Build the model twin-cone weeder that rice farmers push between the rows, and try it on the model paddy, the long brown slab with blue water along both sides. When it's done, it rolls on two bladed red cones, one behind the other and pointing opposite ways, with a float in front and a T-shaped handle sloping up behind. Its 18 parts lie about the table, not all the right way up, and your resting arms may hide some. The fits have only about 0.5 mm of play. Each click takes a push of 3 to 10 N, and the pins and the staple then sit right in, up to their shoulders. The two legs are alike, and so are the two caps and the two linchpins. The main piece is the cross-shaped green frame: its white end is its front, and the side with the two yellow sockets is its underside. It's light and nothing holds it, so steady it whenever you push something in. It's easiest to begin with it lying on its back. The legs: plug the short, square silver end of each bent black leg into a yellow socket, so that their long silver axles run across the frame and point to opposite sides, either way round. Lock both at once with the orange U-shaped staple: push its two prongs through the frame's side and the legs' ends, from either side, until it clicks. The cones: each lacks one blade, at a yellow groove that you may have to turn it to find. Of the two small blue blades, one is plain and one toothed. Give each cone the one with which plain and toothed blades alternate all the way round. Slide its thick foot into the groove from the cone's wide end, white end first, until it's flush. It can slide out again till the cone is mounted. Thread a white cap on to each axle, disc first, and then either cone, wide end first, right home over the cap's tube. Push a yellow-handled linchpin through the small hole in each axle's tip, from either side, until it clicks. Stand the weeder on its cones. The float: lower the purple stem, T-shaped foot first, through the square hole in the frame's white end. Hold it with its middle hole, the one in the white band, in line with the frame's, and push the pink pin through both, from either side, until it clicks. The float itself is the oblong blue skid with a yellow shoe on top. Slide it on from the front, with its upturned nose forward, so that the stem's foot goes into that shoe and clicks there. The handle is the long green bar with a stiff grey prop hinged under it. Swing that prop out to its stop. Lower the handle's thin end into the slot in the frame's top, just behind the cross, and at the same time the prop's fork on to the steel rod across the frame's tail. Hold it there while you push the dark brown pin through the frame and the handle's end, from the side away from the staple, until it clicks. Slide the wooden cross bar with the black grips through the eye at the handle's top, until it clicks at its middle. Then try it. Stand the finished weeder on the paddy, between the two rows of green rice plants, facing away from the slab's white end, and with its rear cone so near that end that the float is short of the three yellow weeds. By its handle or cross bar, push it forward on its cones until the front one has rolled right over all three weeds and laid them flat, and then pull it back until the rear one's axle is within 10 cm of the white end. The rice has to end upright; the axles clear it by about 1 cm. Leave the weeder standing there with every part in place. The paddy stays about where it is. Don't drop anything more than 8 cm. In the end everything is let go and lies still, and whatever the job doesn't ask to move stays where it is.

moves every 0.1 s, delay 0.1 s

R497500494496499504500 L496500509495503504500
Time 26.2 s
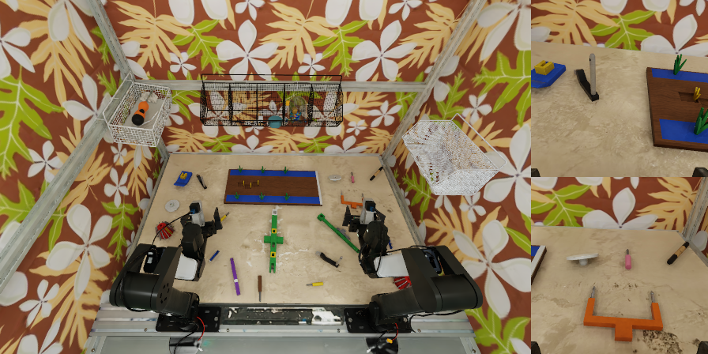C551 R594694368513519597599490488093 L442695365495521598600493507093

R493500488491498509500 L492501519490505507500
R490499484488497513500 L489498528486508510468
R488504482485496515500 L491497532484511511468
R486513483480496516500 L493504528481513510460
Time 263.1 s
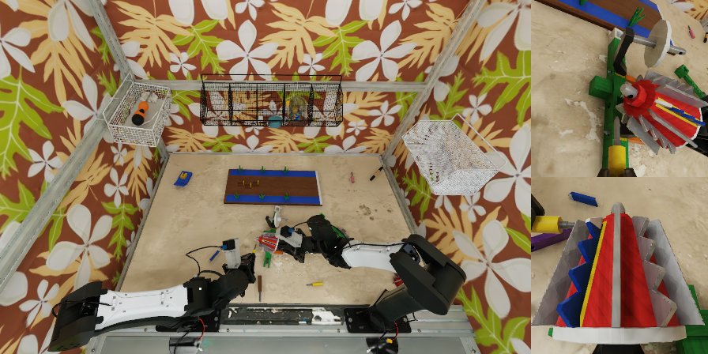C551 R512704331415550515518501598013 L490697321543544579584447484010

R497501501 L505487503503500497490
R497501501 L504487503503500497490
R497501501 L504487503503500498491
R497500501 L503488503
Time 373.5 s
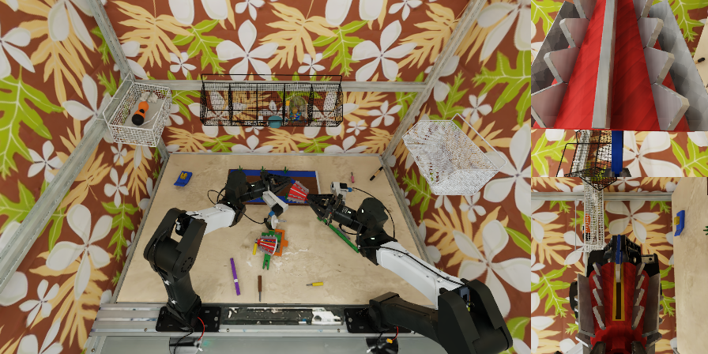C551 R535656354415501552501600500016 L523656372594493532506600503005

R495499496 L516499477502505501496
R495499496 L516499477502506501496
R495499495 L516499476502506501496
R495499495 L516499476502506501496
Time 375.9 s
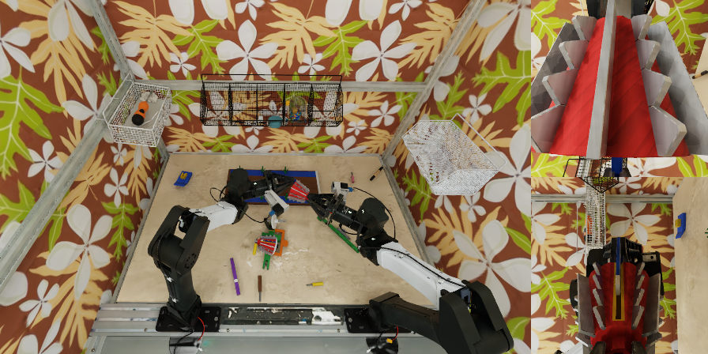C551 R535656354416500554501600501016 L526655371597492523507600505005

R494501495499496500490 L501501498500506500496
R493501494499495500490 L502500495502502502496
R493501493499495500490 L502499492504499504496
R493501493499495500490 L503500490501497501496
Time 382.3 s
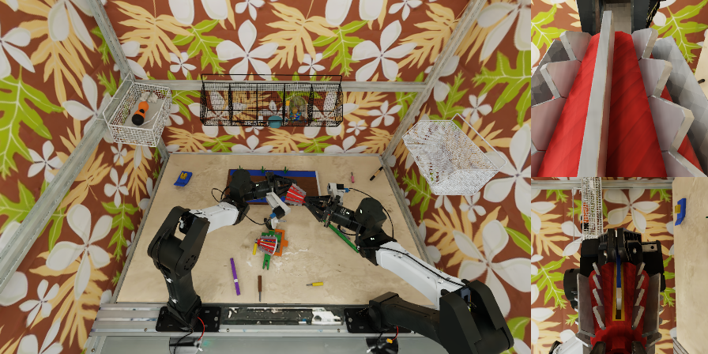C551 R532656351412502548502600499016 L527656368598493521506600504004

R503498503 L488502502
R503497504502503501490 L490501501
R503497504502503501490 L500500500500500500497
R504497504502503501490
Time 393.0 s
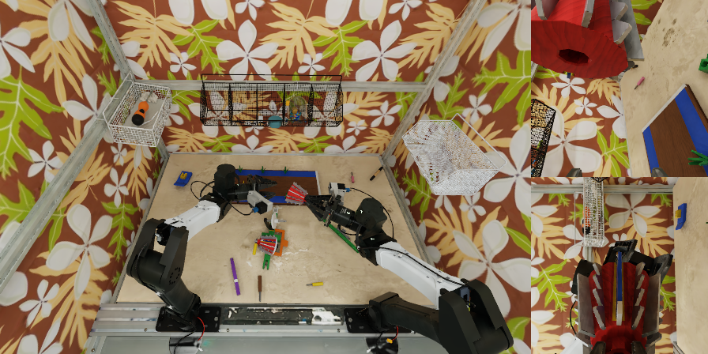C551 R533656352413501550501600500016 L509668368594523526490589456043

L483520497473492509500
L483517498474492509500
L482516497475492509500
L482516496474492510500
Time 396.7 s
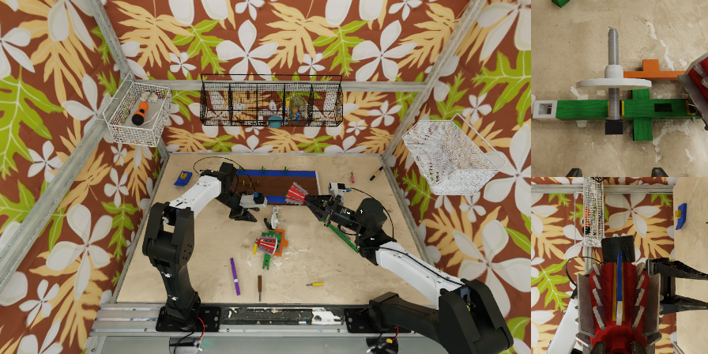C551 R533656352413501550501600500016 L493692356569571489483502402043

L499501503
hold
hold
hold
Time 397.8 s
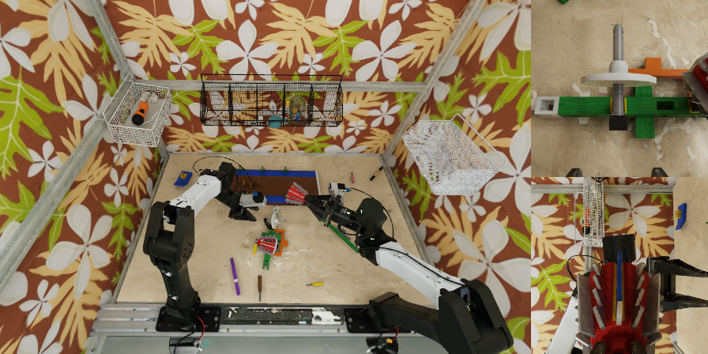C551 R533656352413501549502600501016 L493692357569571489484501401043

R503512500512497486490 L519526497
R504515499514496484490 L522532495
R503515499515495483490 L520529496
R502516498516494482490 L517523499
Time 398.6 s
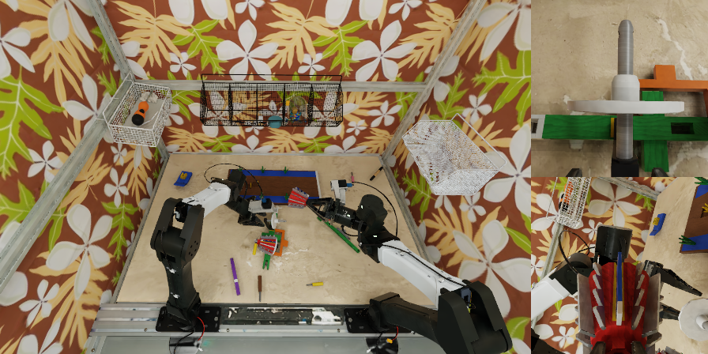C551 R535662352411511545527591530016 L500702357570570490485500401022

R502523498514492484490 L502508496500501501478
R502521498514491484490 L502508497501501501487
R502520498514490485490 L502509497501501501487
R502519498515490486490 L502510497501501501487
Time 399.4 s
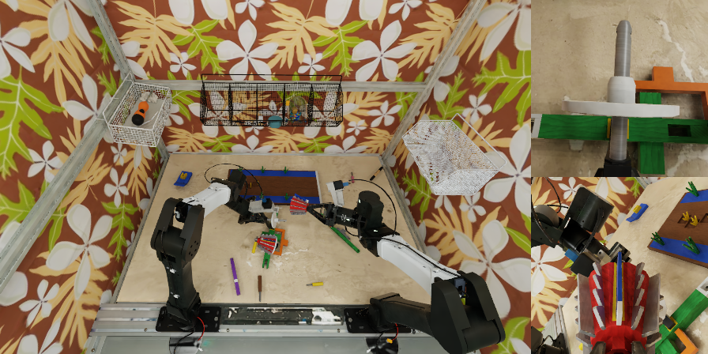C551 R537671352410522537542567562016 L501702356571570489485500401013

R503524494519485487490 L501510497
R503525493519484487490 L501510497
R503524493519484488490 L501510497
R503522493519484489490 L501510497
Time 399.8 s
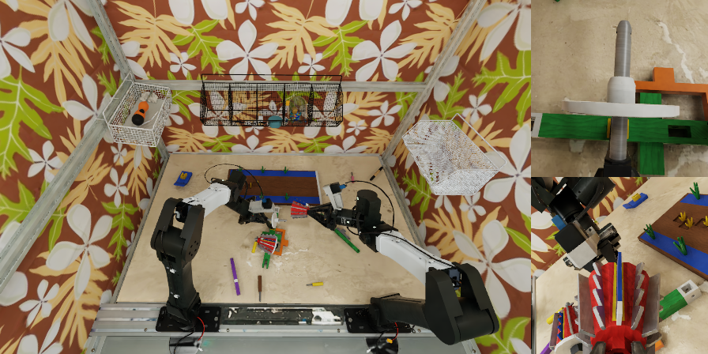C551 R539676352409526532541547579016 L501702356571570489485500401013

R503522492519484491490 L501510497
R503522491519483492490 L501510497
R503522491519483493490 L501510497
R503521491519483494490 L501510497
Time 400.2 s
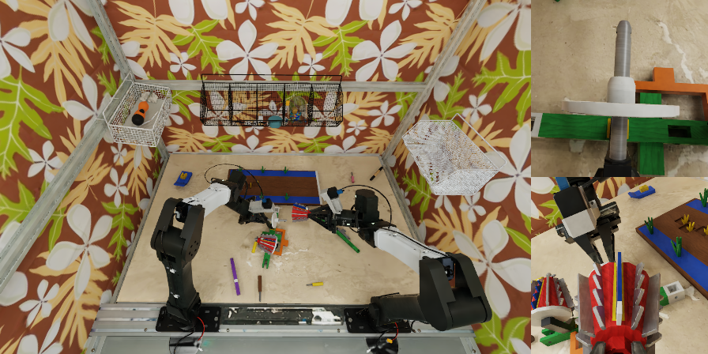C551 R540682352408529526534524591016 L501702356571570489485500401013

R503521490519483496490 L501510497
R503520489518483497490 L501510497
R502516489512486498490 L501510497
R497511490506490500490 L501510497
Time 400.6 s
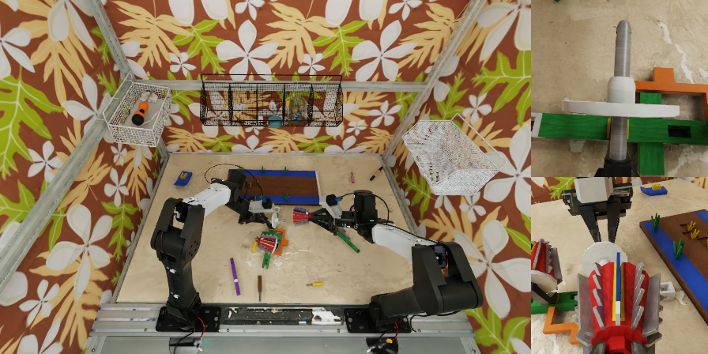C551 R542687352407529521523503597016 L501702356571570489485500401013

R493507490501492501490 L501510497
R490508491498494502490 L501510497
R490509492497495502490 L501510497
R488509492497495502490 L501510497
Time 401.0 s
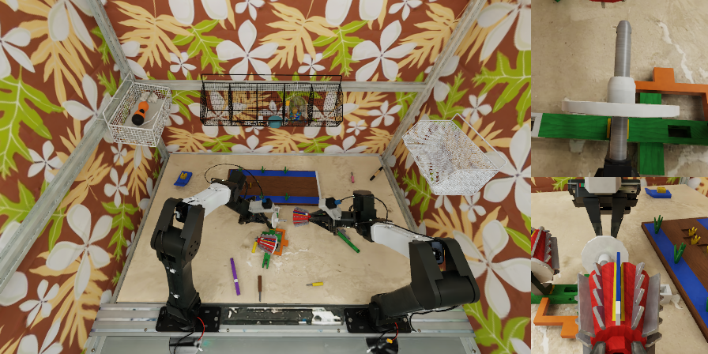C551 R540687353406528520520496598016 L501702356571569489485500401013

R489510492496495502490 L501510497
R492511491494496501490 L501510497
R495511491493497501490 L501510497
R497510490492498501490 L501510497
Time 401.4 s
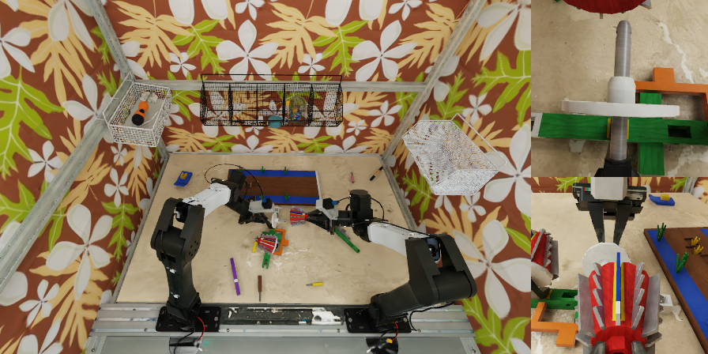C551 R538687353406527519518493598016 L501702356571569489485500401013

R497511490492498501490 L501510497
R497511490491498500490 L501510497
R497512489491498500490 L501510497
R498513489491498500490 L501510497
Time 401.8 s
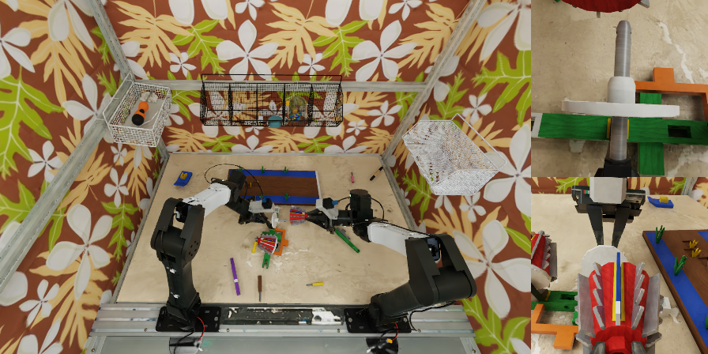C551 R538687353405526519518492598016 L501702356571569489485500401013

R498513489491498500490 L501510497
R498513489491498500490 L501510497
R498513489491498500490 L501510497
R498513489491498500490 L501510497
R498513489491498500490 L501510497
R498512490491498500490 L501510497
R499510491492498500490 L501510497
R500506493495499500490 L501510497
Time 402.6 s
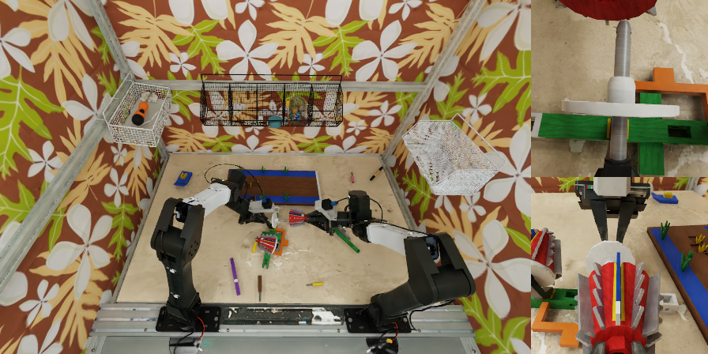C551 R538689352406528517517497598016 L501702356571569489485500401013

R500503495496499501490 L501510497
R500502495497499501490 L501510497
R499501496 L501510497
R499501496 L501510497
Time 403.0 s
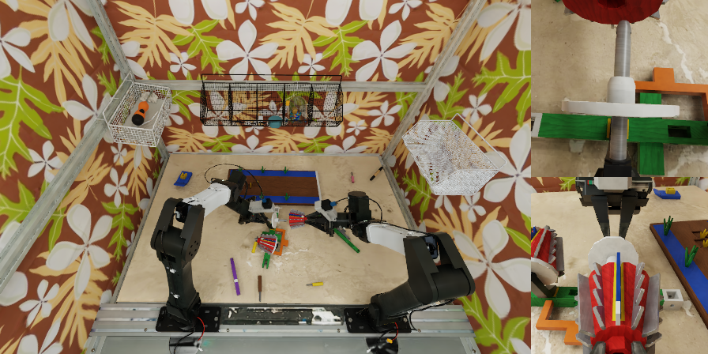C551 R538690351406528517517498598016 L501702356571569489485500401013

R499501496 L501510497
R500501496 L501510497
R500501496 L501510497
R499500497 L501510497
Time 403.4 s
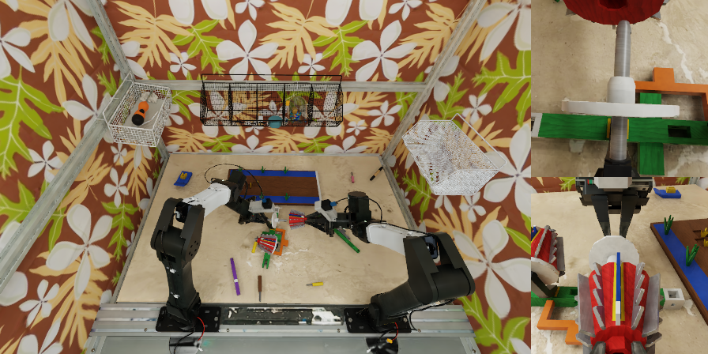C551 R538690351406528517517499598016 L501702356571569489485500401013

R499500497 L501510497
R499500497 L501510497
R497500496 L501510497
R494501494 L501510497
R494501495499498502490 L501510497
R497500498 L501510497
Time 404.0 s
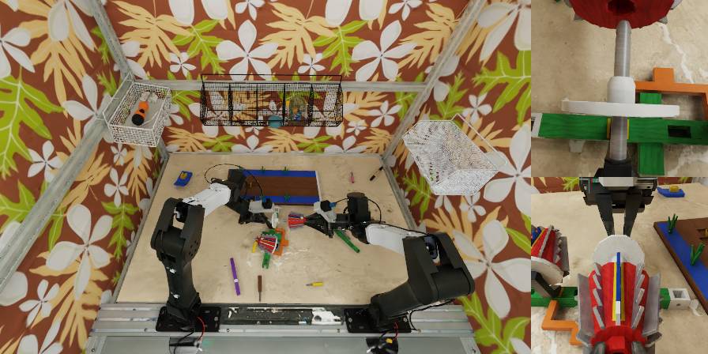C551 R536691349405528515516501599016 L501702356571569489485500401013

R499498501 L501510497
R500498500 L501510497
R500498500 L501510497
L501510497
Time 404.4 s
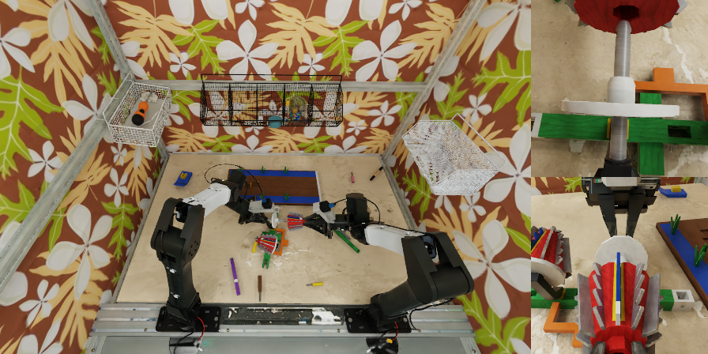C551 R536691350405528515516501599016 L501702356571569489485500401013

L501510497
L501510497
L501510497
L501510497
L501510497
L501510497
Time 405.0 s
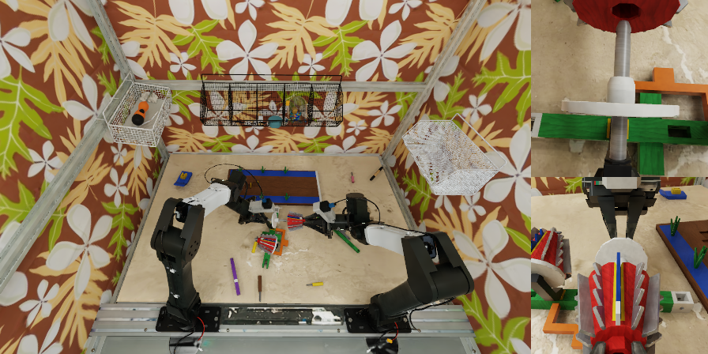C551 R536690350405527515516500599016 L501702356571569489485500401013

L501510497
L501510497
L501510497
L501510497
R499500501500501499490 L501510497
R497501502501502499490 L501510497
R498501503 L501510497
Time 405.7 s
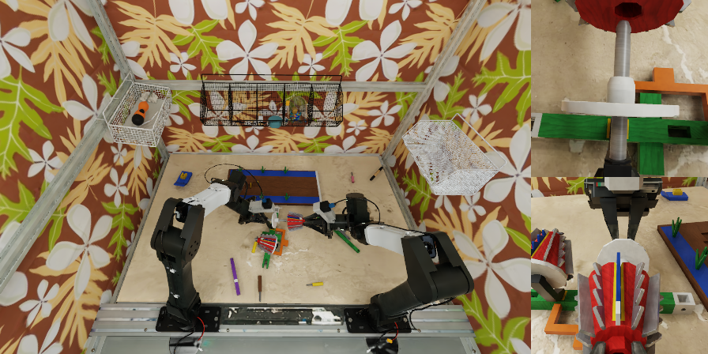C551 R536690350405527515515501599016 L501702356571569489485500401013

R498501503 L501510497
R498500504 L501510497
R499501503 L501510497
R499501503 L501510497
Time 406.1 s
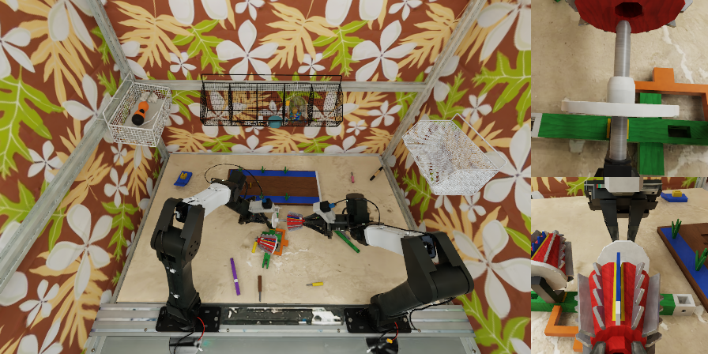C551 R536690350405526515515500599016 L501702356571569489485500401013

R499501503 L501510497
R499502503 L501510497
R499502503 L501510497
R499501503 L501510497
R499502503 L501510497
R499502503 L501510497
R499502503 L501510497
R499502503 L501510497
R499502503 L501510497
R499501503 L501510497
R500501502 L501510497
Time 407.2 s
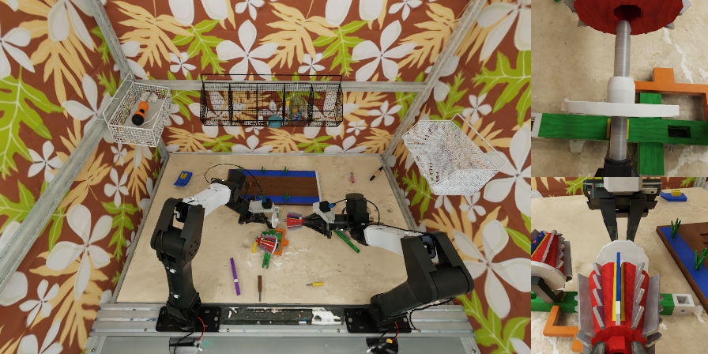C551 R535690350405527516516500599016 L501702356571569489485500401013

L501510497
L501510497
L501510497
L501510497
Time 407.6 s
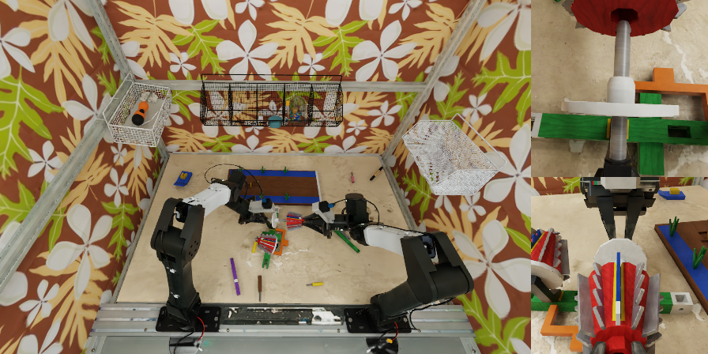C551 R536690350405527516517500599016 L501702356571569489485500401013

R498500501 L501510497
R496500501 L501510497
R494501502 L501510497
R493501502 L501510497
R496501503 L501510497
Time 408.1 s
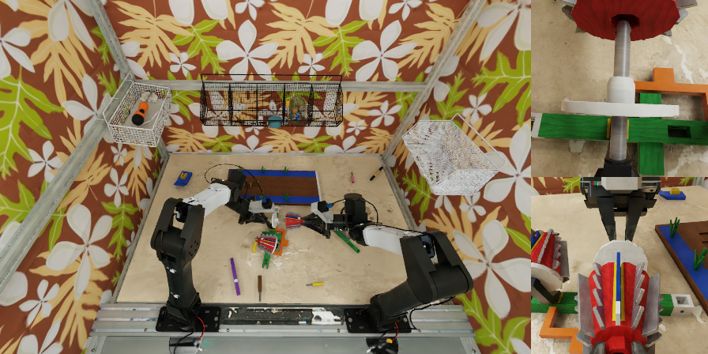C551 R534691350405528516517500599016 L501702356571569489485500401013

R498500503 L501510497
R500499502 L501510497
R500499502 L501510497
L501510497
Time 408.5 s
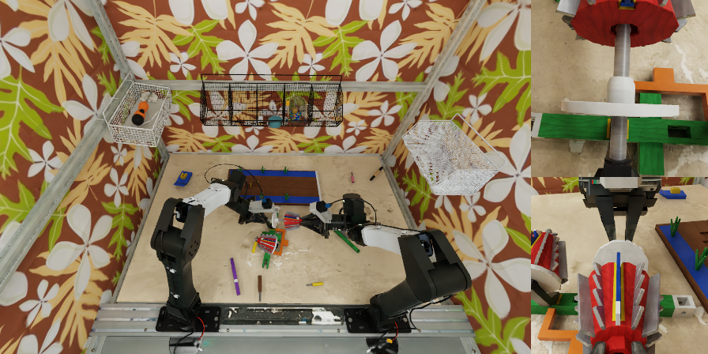C551 R534691350405528516517500599016 L501702356571569489485500401013

L501510497
L501510497
L501510497
L501510497
R497500502 L501510497
R494501502 L501510497
R493501502 L501510497
R492501503 L501510497
R492501504 L500510497
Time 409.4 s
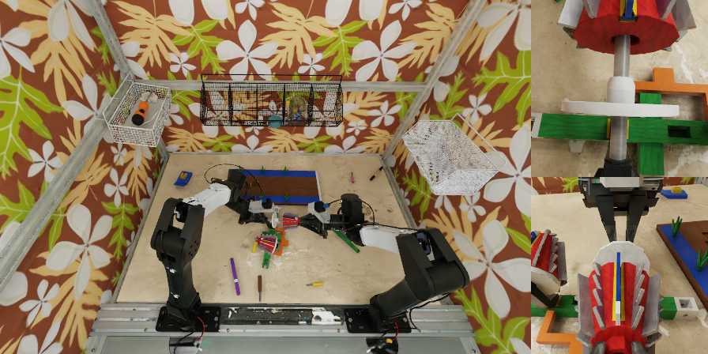C551 R532692351405528516517500599016 L501702356571569489485500401013

R492500504 L501510497
R492500504 L501510497
R492500504 L501510497
R492501504 L501510497
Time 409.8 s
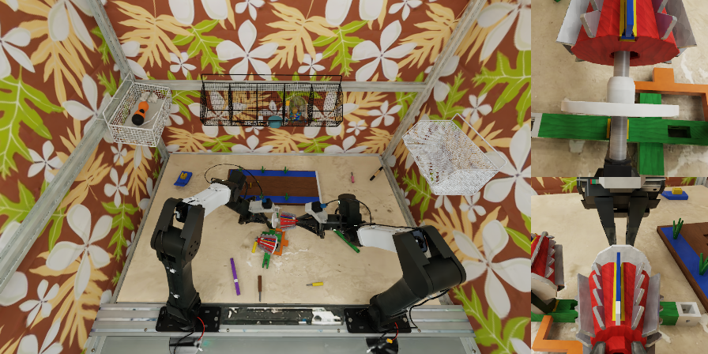C551 R530692351405527516517499599016 L501702356571569489485500401013

R491502504 L501510497
R490503504 L501510497
R491503503 L501510497
R491504503 L501510497
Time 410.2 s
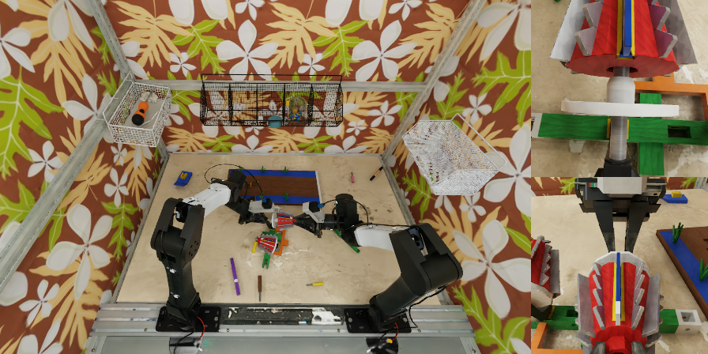C551 R527692352405527516516498599016 L501702356571569489485500401013

R491504503 L501510497
R491504503 L500510497
R491504503 L501510497
R491504503 L501510497
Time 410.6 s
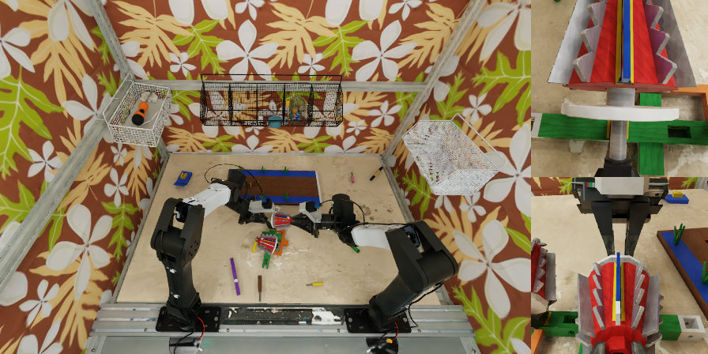C551 R525693352405527517517498599016 L501702356571569489485500401013

R491504503 L501510497
R491504503 L501510497
R491504503 L500510497
R492504503 L501510497
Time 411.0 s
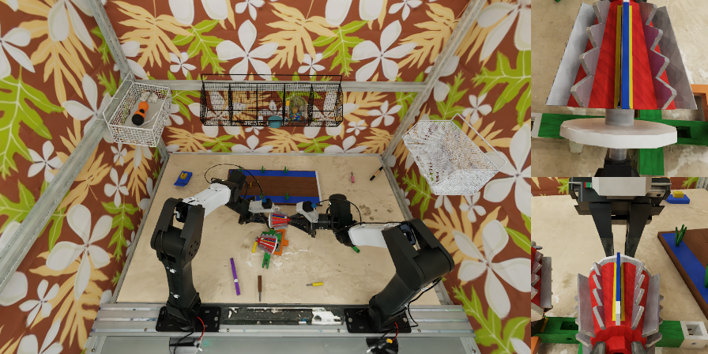C551 R522694353405527517517498599016 L501702356571569489485500401013

R491504503 L501510497
R491504503 L501510497
R491504503 L500510497
R491504503 L501510497
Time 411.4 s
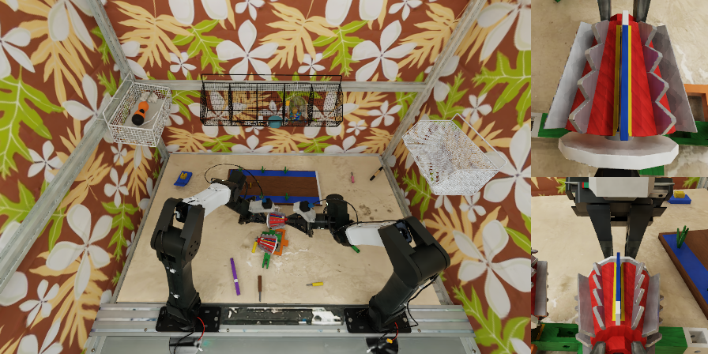C551 R520694353405527517517498599016 L501702356571569489485500401013

R490504503 L500510497
R491504503 L501510497
R491504503 L501510497
R491504503 L500510497
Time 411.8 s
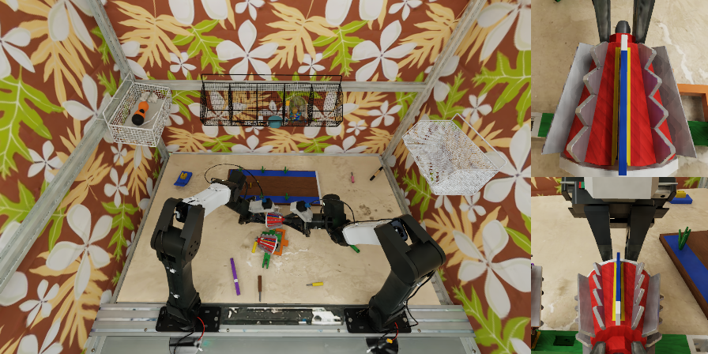C551 R517695354405527517517498599016 L501702356571569489486499401013

R491504503 L500510497501502502490
R488505504 L501510497501502502490
R486506504 L501510497501502502490
R485506503 L502510496501502502490
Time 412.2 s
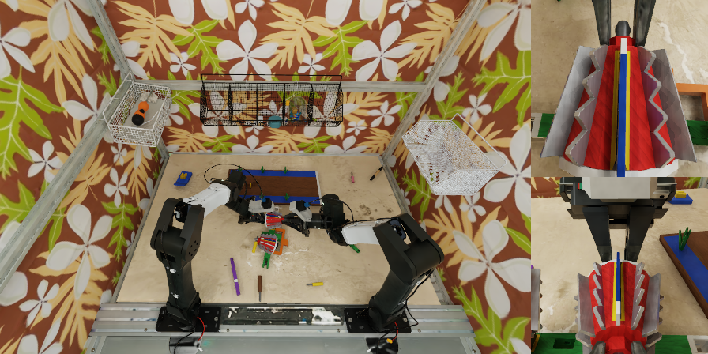C551 R517695354405526516517499599016 L500702357571569490486499401013

R500500500500500500490 L503510496502502502490
R500500500 L503510495502503502490
L504510495502503502490
L504510495502503502490
R499501500500500500520 L504510495502503502490
R499501500500500500520 L504510495501503502490
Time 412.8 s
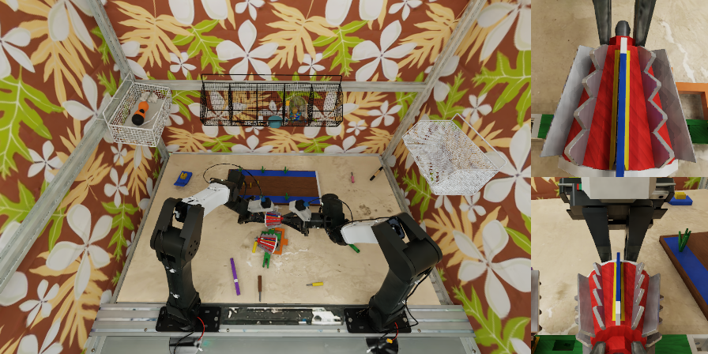C551 R517695354405526516517499599026 L500702357571569490487499401013

R499501500500500500517 L503510495502503502490
L503509495502503502490
L503510495502503502490
L503510495502503502490
L503510495501503502490
L503510495502503502490
R513498497 L503510495502503502490
R526495495 L503510495501503502490
R538492492 L503510495501503502490
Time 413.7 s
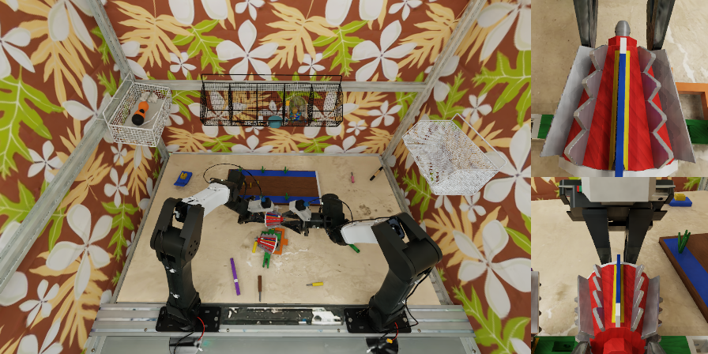C551 R519696354405526517517501598035 L500702357571569490487499401013

R545486491 L503510495502503502490
R537489479502499495500 L503510495502503502490
R529498466500498490500 L503510495502503502490
R524508456498497486500 L503509495502503502490
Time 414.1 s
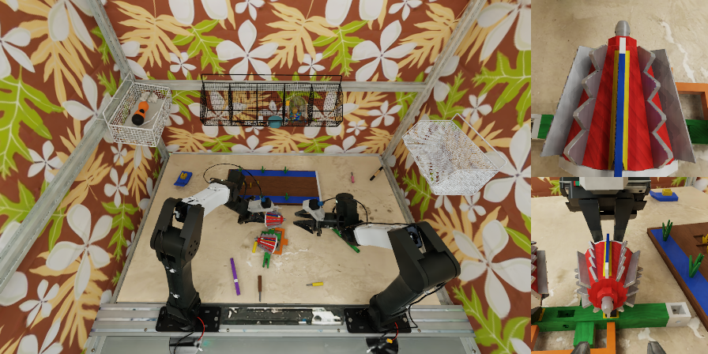C551 R530692351406529520520498598035 L500702357571569490487499401013

R524514456497498483500 L503510495501503502490
R525519457497499481500 L503510495501503502490
R526522456496499479500 L503510495502503502490
R527523456496498478500 L503509495502503502490
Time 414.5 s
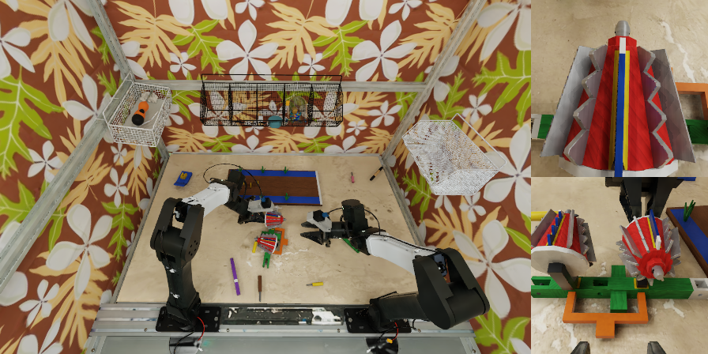C551 R535693340411542518517495598035 L500702357571569490487499401013

R527523455495496477500 L503510495501503502490
R527524452495494476500 L503510495501503502490
R527524450495493476500 L503510495501503502490
R528522450495491476500 L503510495502503502490
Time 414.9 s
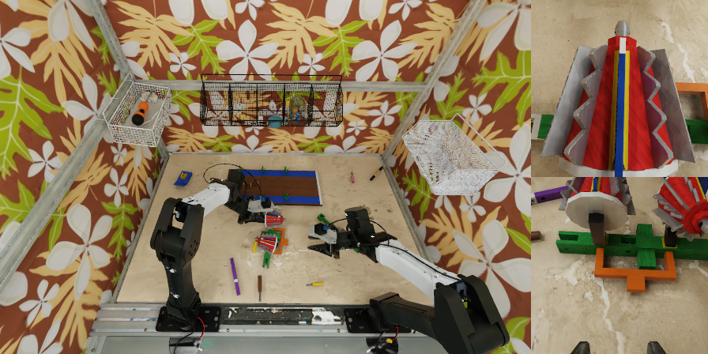C551 R542698327422561514511492599035 L500702357571569490487499401013

R529521450495490476500 L503510495502503502490
R528519452494490477500 L503510495501503502490
R525515457495490479500 L503510495501503502490
R523511463496491482500 L503510495502503502490
